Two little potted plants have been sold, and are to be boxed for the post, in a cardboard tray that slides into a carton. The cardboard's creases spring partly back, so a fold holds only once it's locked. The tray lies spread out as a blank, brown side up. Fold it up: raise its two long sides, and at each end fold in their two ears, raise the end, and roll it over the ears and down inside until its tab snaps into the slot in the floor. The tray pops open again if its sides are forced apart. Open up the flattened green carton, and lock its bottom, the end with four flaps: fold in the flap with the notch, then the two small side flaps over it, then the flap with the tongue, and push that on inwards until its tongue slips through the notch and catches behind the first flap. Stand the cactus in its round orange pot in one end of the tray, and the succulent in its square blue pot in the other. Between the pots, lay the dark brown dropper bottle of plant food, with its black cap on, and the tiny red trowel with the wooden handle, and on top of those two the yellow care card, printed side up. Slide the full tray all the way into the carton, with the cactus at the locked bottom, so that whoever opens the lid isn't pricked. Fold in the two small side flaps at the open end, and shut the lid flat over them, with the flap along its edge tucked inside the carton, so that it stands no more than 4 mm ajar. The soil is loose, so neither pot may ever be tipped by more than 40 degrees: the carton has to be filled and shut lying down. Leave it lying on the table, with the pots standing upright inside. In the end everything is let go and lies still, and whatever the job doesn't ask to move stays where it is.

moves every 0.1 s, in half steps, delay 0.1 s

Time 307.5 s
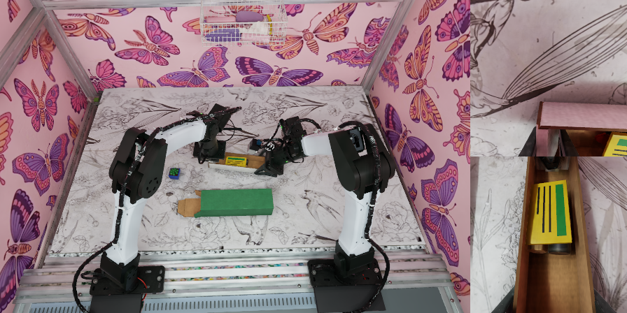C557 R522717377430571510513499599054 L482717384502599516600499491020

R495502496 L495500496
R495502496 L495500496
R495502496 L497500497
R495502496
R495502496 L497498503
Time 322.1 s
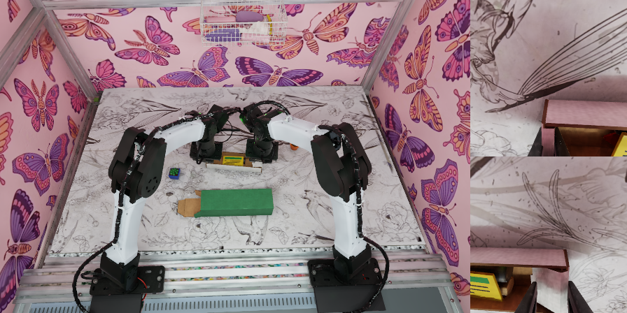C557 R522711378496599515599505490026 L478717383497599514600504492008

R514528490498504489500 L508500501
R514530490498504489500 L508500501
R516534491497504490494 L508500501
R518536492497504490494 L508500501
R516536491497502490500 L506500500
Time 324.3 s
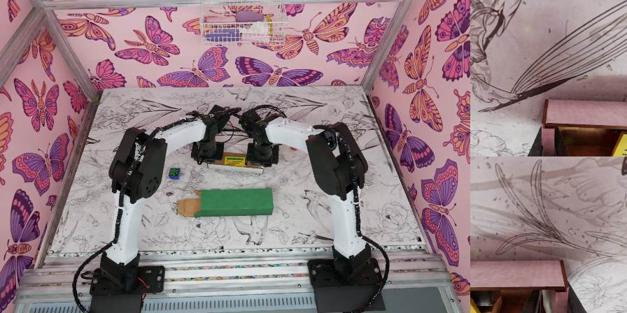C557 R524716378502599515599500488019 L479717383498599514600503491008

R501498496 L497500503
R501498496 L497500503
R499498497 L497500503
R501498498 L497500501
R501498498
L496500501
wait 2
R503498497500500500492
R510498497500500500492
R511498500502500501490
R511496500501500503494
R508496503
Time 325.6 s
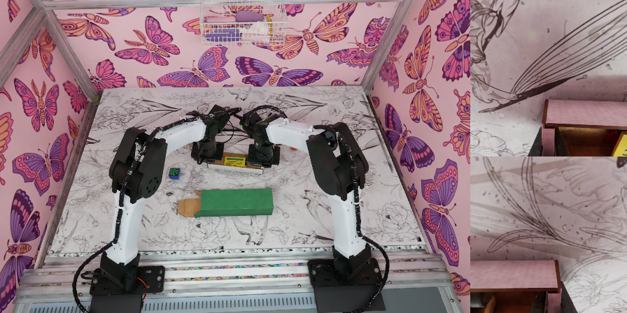C557 R525716377503599514599499488009 L479717383498599513599503490008

R506494502
R505494504
R506494502
R505494504
R505494504
R505494504
R505494504
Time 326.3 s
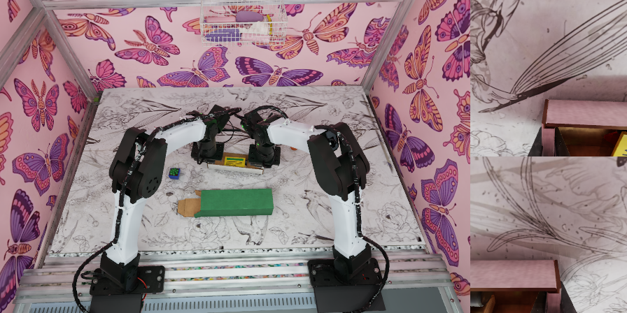C557 R525716377502599514599500488008 L479717383498599513599503490008

R506496502
R506496502
R506496502
R504496501
R504496501
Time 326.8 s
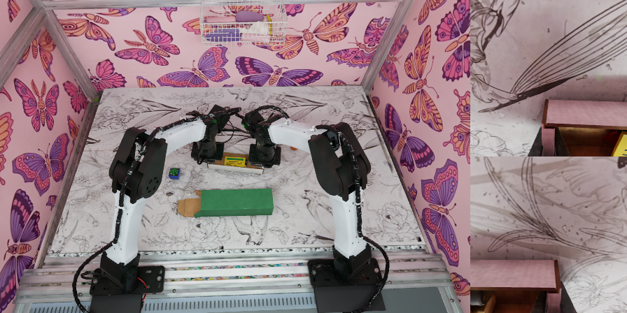C557 R525716377501599514599501489008 L479717383498599513599503490008

R504496501
R504496501
R504496501
R504496501
R503496503
R503496503
R503498503
R501498503
R501498503
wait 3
R501496503 L500498500
R500494500 L500494500
R500496500 L500494500
R500496500 L500496500
R500496500500500500526 L499494502500500500527
R499498502500500500526 L499494502500500500527
R499498502500500500516 L497494501502502501516
R499500504 L497494503
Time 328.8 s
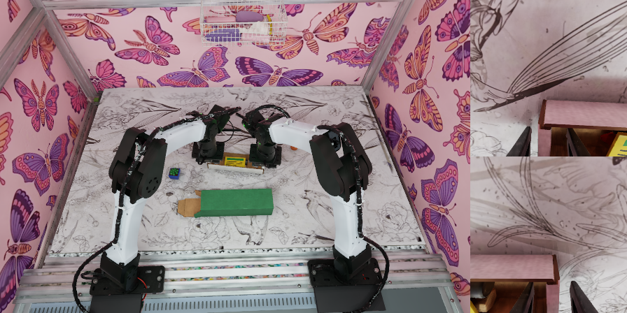C557 R526715376501599513599501489033 L480717383500599513600501493034

L495496502501506503500
L495496502501506503500
R501478503 L495470502
R502452501 L496442501
R502428501 L497418503
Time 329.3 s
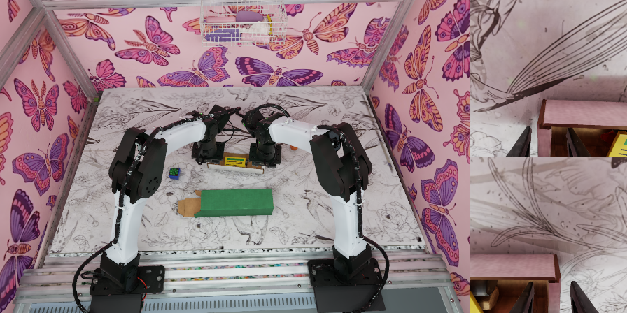C557 R525714377501599514599501489033 L480717382500599512600501492034

R503416497 L498398506
R530424504499494497500 L474398489
R556438509497490497500 L449408469
R581470518496480494505 L426440452502500501505
R596490528496474494505 L414470448499500502505
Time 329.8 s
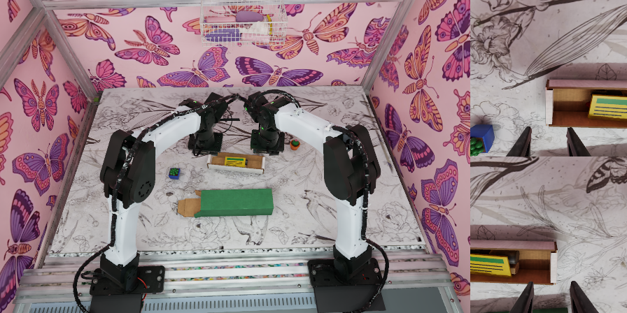C557 R527698379498599517600503491034 L478702381501599515600500490035

R583504530498470495500 L420494457
R577508529499464496512 L429500466505502498512
R569510527501462496512 L438498471508502494512
R565510527503464499507 L441492475508502494506
R544510520503472499500 L464486494511502493500
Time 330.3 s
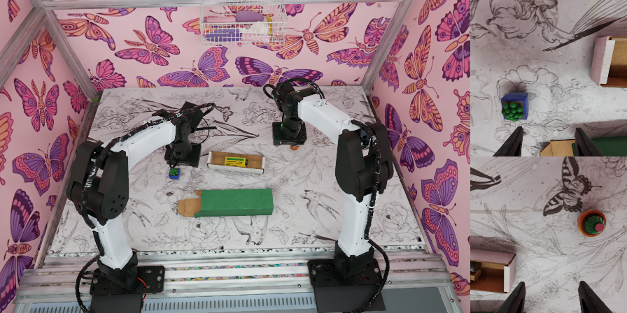C557 R544697386498599516600501504049 L461702369499599512600502492050

R538510518502474501512 L473488497510504495512
R533512516502476501512 L475494493506504494512
R533512516502478501507 L472496490506502496507
R531512515502482501500 L473492492506502496500
R527512514500484500500 L480492495506502496500
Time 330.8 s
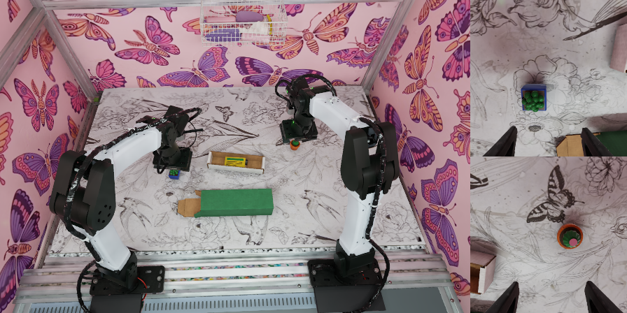C557 R552697390497598517599501516062 L454702367500599515600501491062

R521512512500486500500 L484492497506502496500
R519514513500488500500 L484494497
R519514513500488500500 L485494495
R520514516500490500500 L485494495
R516514514500490500500 L488494498
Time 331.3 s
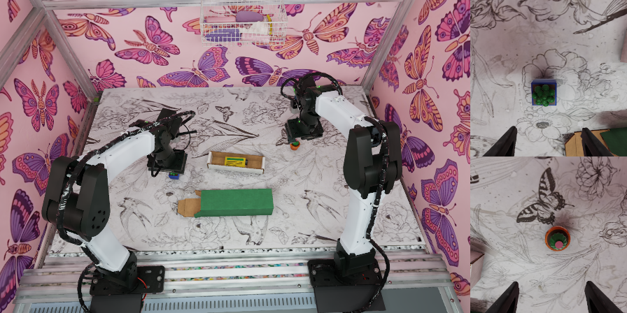C557 R556697391496598517598500522062 L451702365500599516600501491062

R510514514499492502500 L492492499
R505516510 L497492503
R504518508 L499492504
R504520506 L499494504
R504520506 L497494503
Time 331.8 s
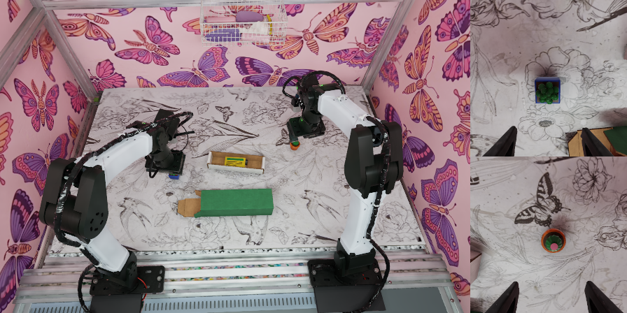C557 R557696392495598518597500524062 L450701364501599516600501490062

R504520506 L497494501
R502516505
R501508504
hold
hold
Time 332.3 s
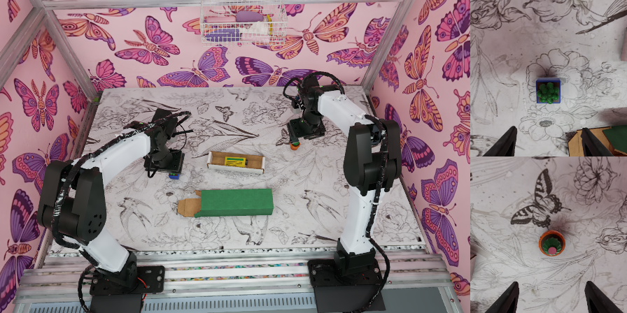C557 R558699392495599516597501526062 L449700365502598518600500491062

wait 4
R499516510500506500500 L500514511
R495532520500510500500 L500528519
R494546528500512500500 L499542525500498500500
R494548528501514498500 L499552525
R496534524503512499500 L501546520
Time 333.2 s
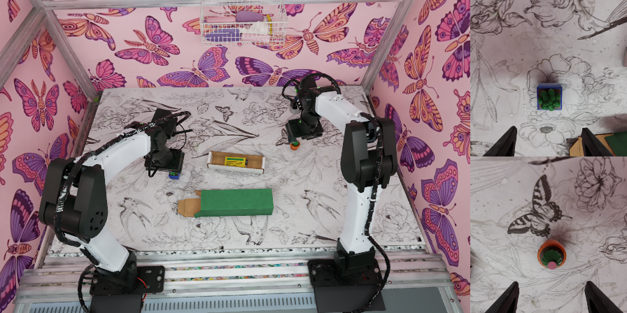C557 R557702395495598516597501524062 L449702366502598519600499491062

R498524518504510499494 L502540513497498501494
R500520513504508499494 L503536510497498501494
R500522506503506499500 L501538504
R502522501 L500534500
R502526494 L500532500
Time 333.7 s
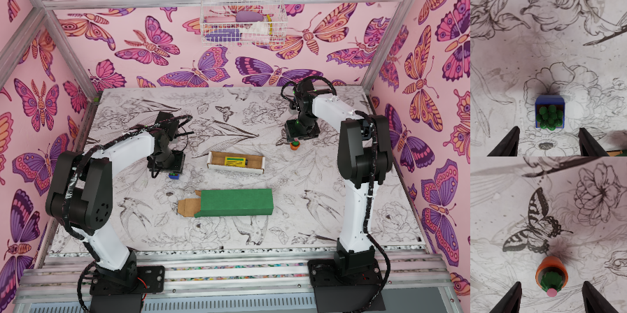C557 R556708399494598519598502520056 L449708369502598519600500492057

R503530491497504497500 L502530501
R502534488497504497500 L501532503
R505536487495504496500 L500536500
R504532489495504496500 L500532500
R504526489495504496500 L501526498
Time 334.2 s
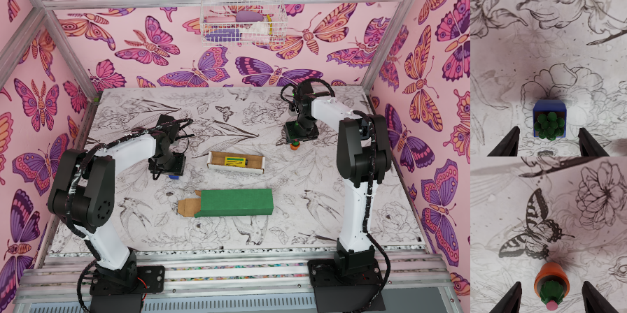C557 R556710399494598519598502520056 L449711369502598519600499492057

R505520487497504497500 L501520498
R505518487497504497500 L501518498
R505516485495504496500 L499518497
R504512489497504497500 L499518496
R504510489 L499514496
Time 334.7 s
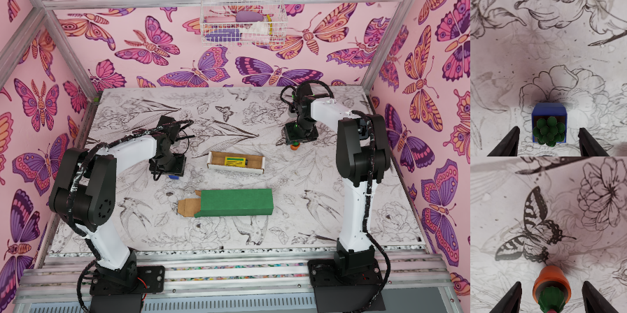C557 R556712399494598519598502519056 L449713369502598519600500492057

R503508491 L499508497
R501502496
hold
R497496501
R497496501
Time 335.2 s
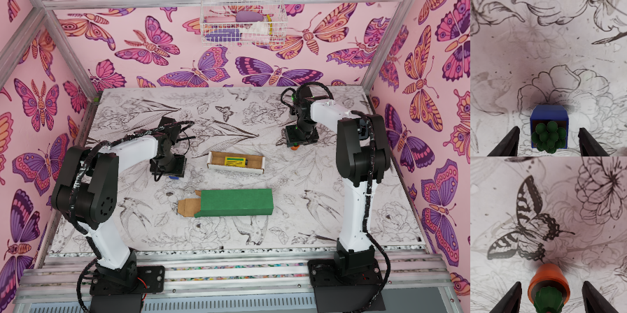C557 R557714397496598518598501517056 L449714369502598518600500492057

R497496501
R497496501
R497496501
R497496501
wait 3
R497496501500498500494 L500500500500500500470
R496496501500498500494 L500500500500500500470
R496494501 L502500501500500500484
R497496501 L500500500500500500493
R499496502500500500477 L500470500500500500493
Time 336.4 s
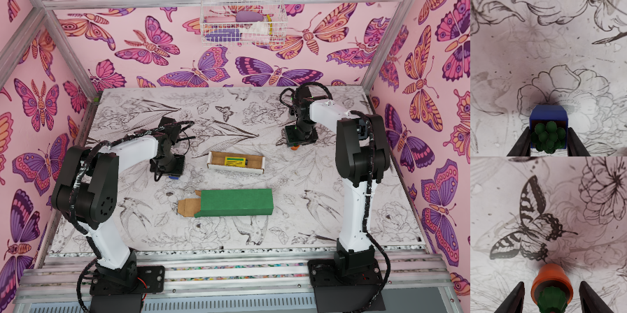C557 R556714397496598518598501518051 L449714369502598517600500492034

R500496500500500500477 L500440500500500500494
R500496500500500500488 L500436500500500500504
R499496502500500500493 L514416507505502498490
R499496502500500500493 L525406507
R499496502500500500493 L521420506504500499504
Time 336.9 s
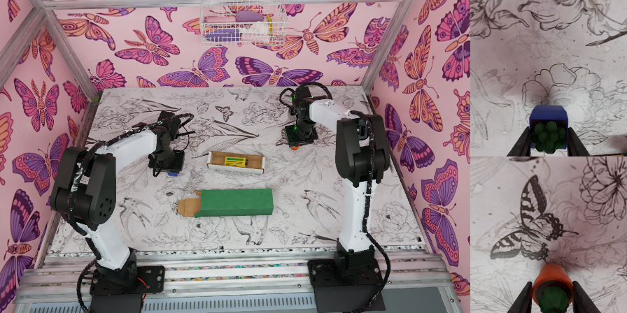C557 R556714397496598517598501518036 L450709369501599516600500492034

L545436512
L562454511
L554466511
L557482518
L557492518
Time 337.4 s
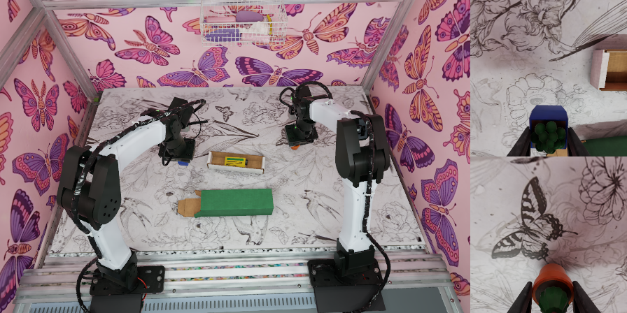C557 R556713397496598517598501518036 L460698373504598519600498491034

L547492517
L558490521501500503500
L560486522
L551486523
L552490521
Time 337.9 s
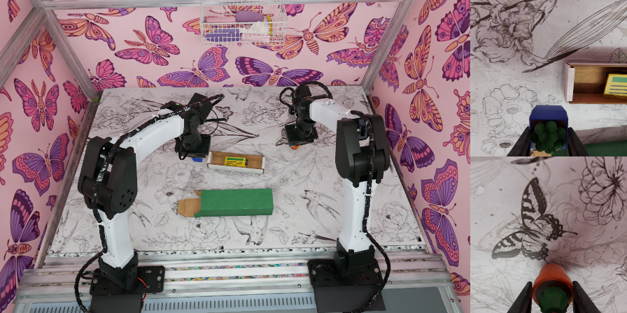C557 R556713398496598517598501518036 L471699377504599516600498491034

L544492514
L543492517
L536492513
L524498509
L517504506
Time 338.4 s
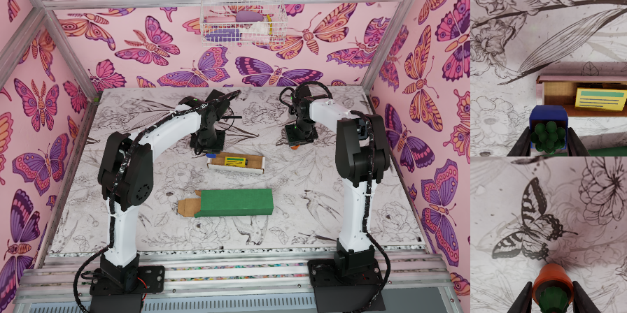C557 R556713398496598517598501518036 L483699381505599517600497491034

L513508507
L513508507
L514504509505500504490
L515500512506500502490
L516500514506500500504
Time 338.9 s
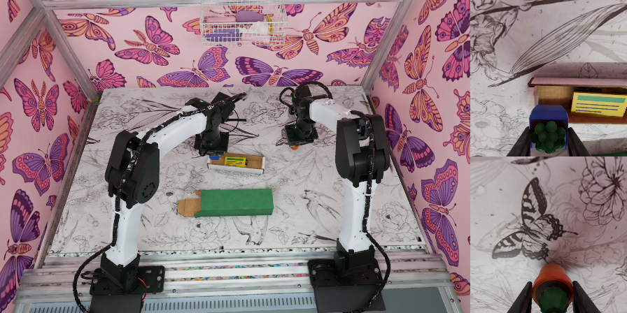C557 R556713398496598517598501518036 L485702381503599514600498492034

L516498514506500500500
L514496514506500500490
L511492510506502500490
L509490510508502501490
L509488510508502503504
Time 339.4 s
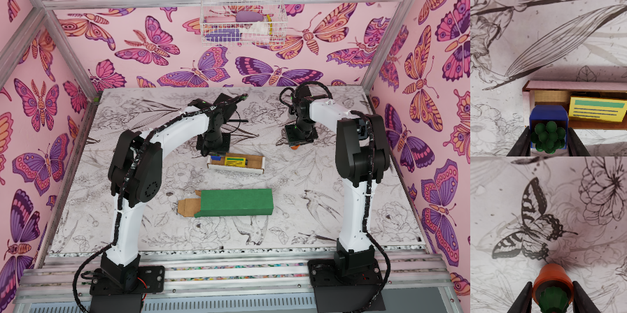C557 R556713398496598517598501518036 L486704382503599514600498492034

L508490507506502502500
L506490506506500502490
L501496504
L497498503
L497498501500500500504
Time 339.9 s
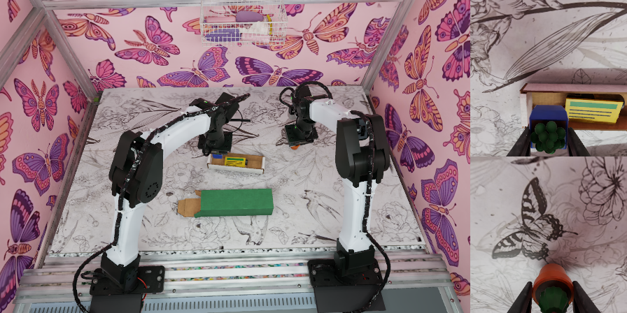C557 R556713398496598517598501518036 L487702383503598517600499491034

L499500502500500500490
L500500500500500500493
L500500500500500500493
L499508497500500500493
L499516497
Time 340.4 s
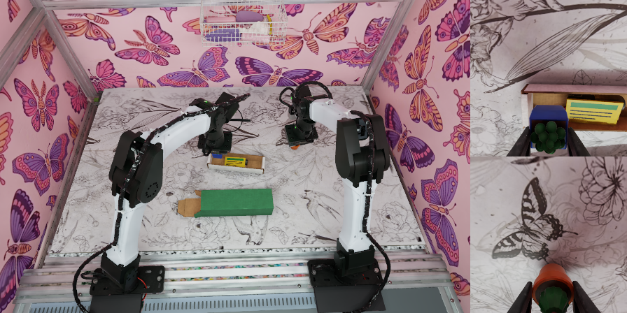C557 R556713398496598517598501518036 L487702383502598518600499492034

L498524495
L494532492
L495538490
L496536492
L499536496
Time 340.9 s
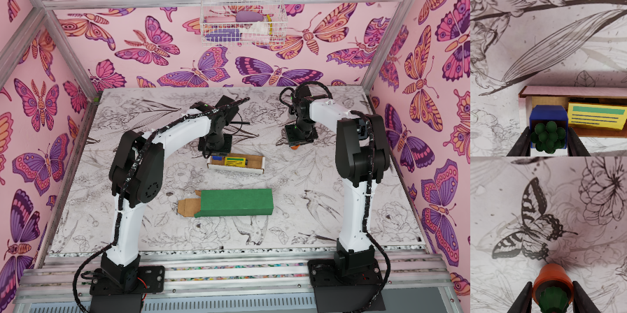C557 R556713398496598517598501518036 L487706383503598518600499492034

L498536495
L498534495
L498534495
L498534495
L496534492
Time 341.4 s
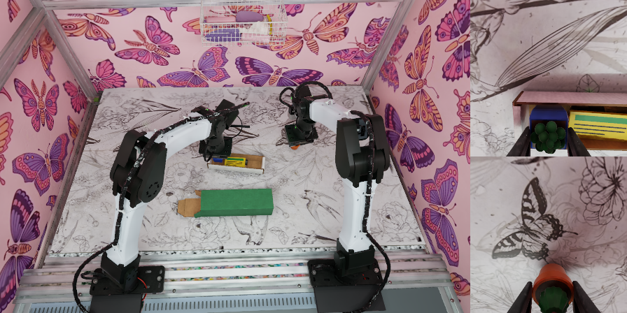C557 R556713398496598517598501518036 L487709383503598519600498492034

L494530492
L494524492
L494518492
L494516492
L493516489
